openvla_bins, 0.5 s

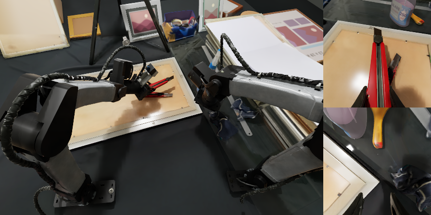R 195 -16 646, 14 21 97, 87 44 -22, 41. L -48 -94 680, 63 -10 77, 55 76 -35, 31. Camera 635, 5 -48 -88

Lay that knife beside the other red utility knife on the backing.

158 101 162 166 156 127 113 106 87 159 124 160 182 0
